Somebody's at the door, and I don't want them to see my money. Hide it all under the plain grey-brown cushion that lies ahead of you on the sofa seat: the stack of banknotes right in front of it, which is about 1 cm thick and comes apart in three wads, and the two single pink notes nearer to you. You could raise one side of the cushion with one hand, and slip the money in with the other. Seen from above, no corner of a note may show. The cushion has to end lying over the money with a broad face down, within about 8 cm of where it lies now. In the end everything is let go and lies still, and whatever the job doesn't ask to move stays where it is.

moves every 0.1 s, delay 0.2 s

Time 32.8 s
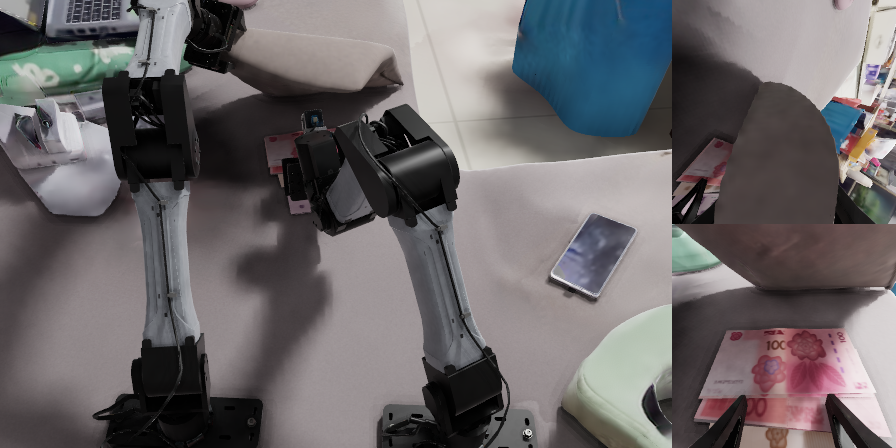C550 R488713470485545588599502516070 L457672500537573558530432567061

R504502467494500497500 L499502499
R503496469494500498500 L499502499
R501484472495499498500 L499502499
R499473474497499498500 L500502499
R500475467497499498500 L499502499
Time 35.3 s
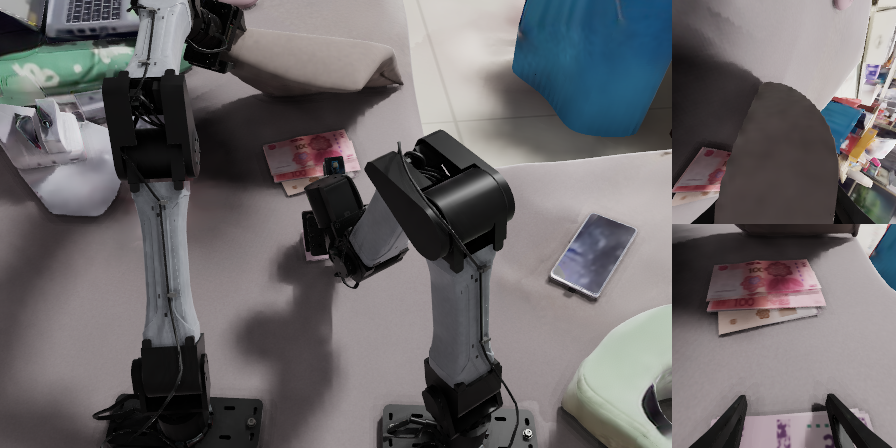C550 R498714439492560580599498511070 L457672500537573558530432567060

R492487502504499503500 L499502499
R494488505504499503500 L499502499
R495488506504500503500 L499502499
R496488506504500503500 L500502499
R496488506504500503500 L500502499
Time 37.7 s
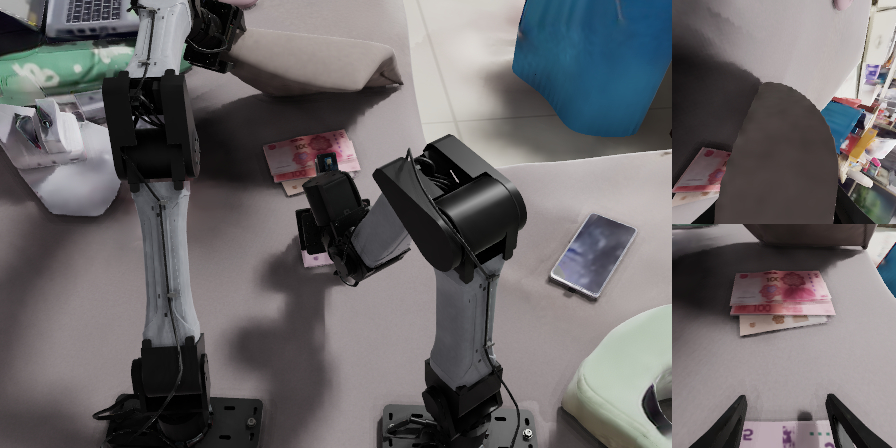C550 R496708438485559579598496521070 L457672500537573558530432567060

R501507483486475483505 L500502499
R502511481485474482500 L500502499
R503511481485474483500 L500502499
R503510481486474483500 L500502499
R503509480486474484500 L500502498
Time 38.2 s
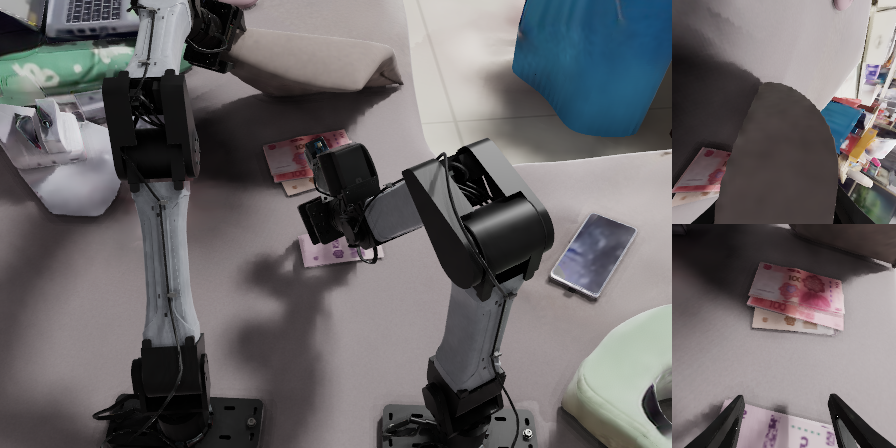C550 R496705437476572566586483549074 L457672500537573558530432567060

R503508479486474484506 L500502498
R503509479485475485506 L500502498
R504510478485475484505 L500502498
R505513477484475484500 L500502499
R506518475483475483500 L499502498
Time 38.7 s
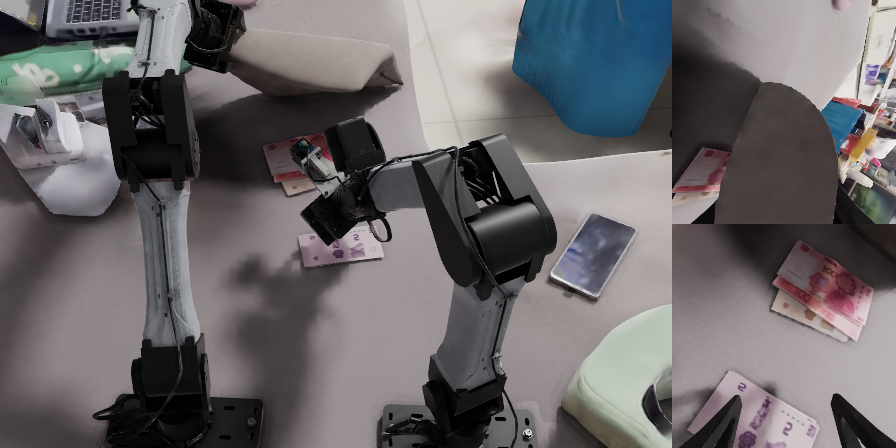C550 R496703436473580553568476570080 L457672500537573558530432567060

R507519474482475483500 L500502498
R508518474481475484500 L500502498
R508516474482475484500 L499502499
R509515473482475484505 L500502499
R509516472481475484505 L500502498
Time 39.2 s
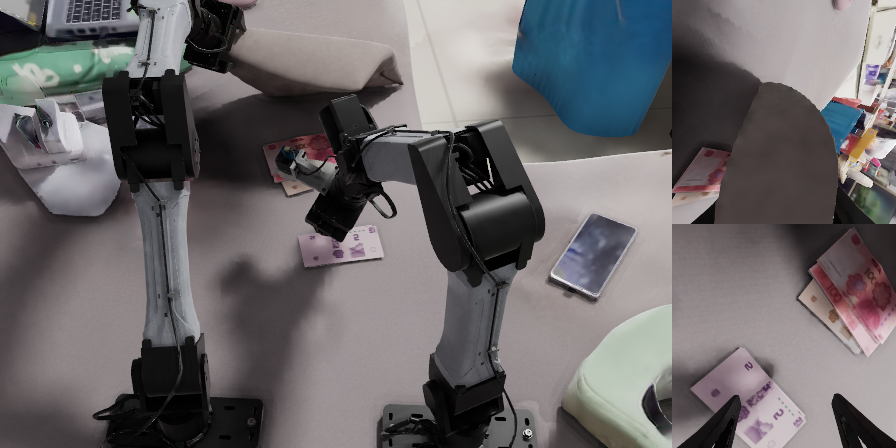C550 R497704435477590536542475588081 L457672500537573558530432567060

R509516472481476484505 L500502498
R509516471481476484500 L500502498
R511516470481476483500 L500502498
R512516471482476482500 L500502498
R512517471483477483500 L500502498
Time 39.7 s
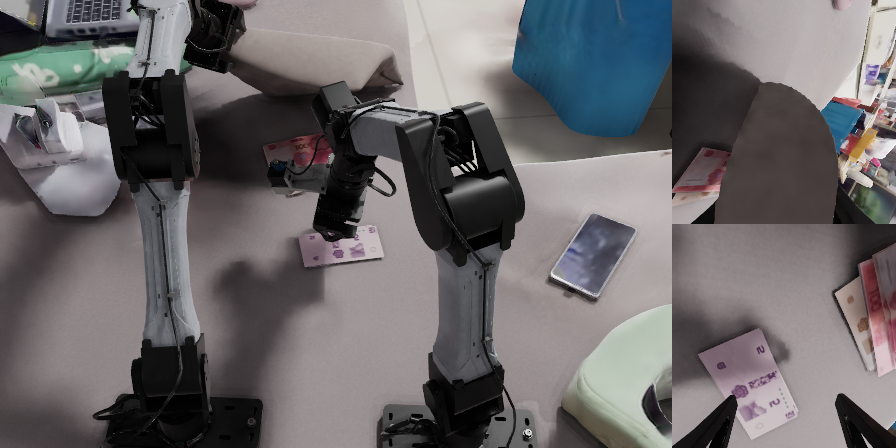C550 R498706433486597518510483598087 L457672500537573558530432566060

R512518471483479484500 L500502498
R513517473484482485500 L500502498
R511513476486487489500 L500502498
R510509478489492492500 L500502498
R510507479490495494500 L500502498
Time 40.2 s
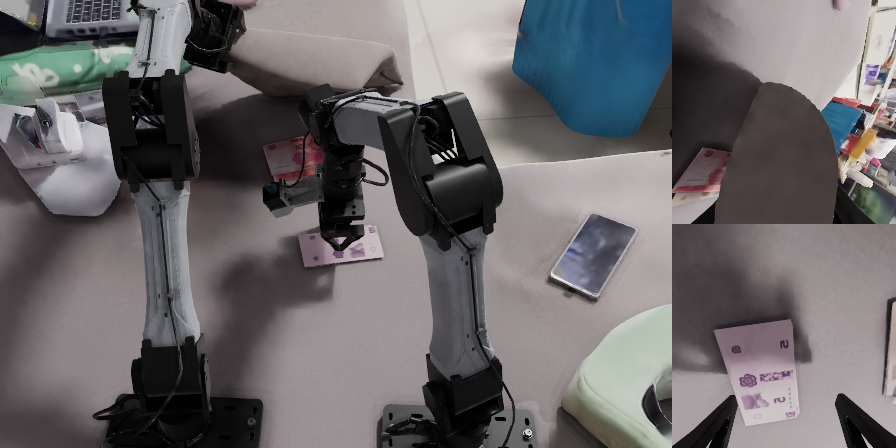C550 R498709431496600508489491599087 L457672500537573558530432566060

R509507481491497495500 L500502498
R508506482491497495500 L500502498
R507506482491498495500 L500502498
R506506484492498496500 L500502498
R505505487494499497500 L500502498
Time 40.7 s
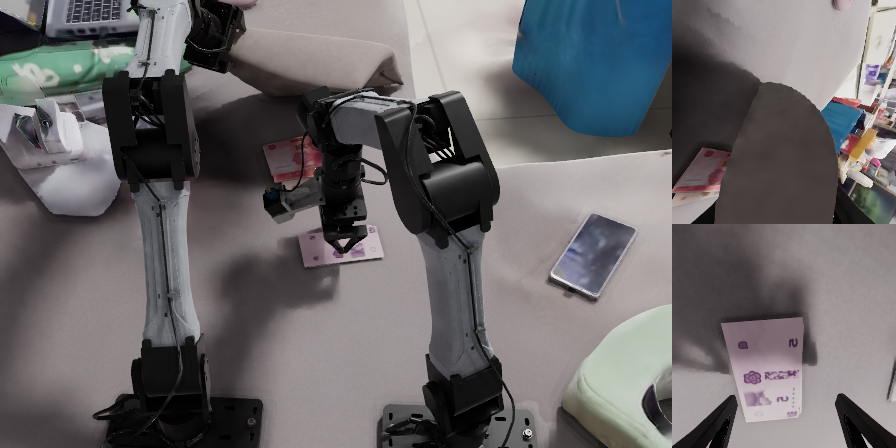C550 R500710429498600505486495599087 L457672500537573558530432566060

R503502492496500498500 L500502498
R502501495 L500502498
R501501497 L500502498
L500502498
L500502498
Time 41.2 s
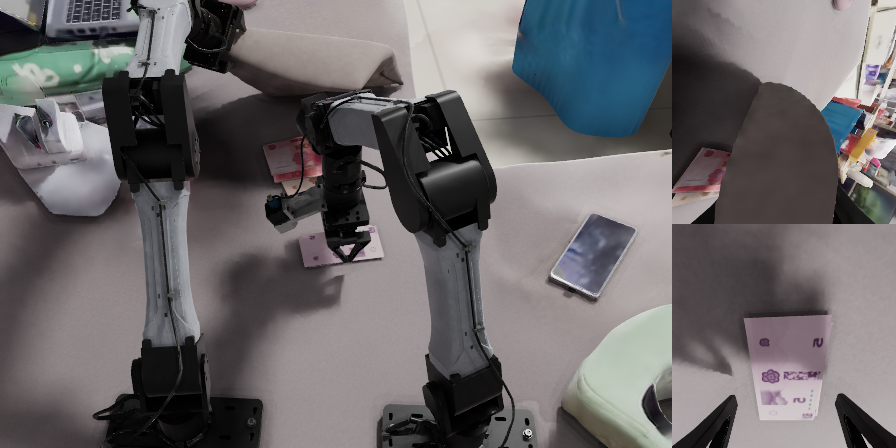C550 R501711425501600499485501599087 L457672500537573558530432566060

L500502498
R499505502 L500502498
R498509503501500500500 L500502498
R498512503 L500502498
R498513503 L500502498
R499512501501500501495 L500502498
R500512500501500501495 L500502498
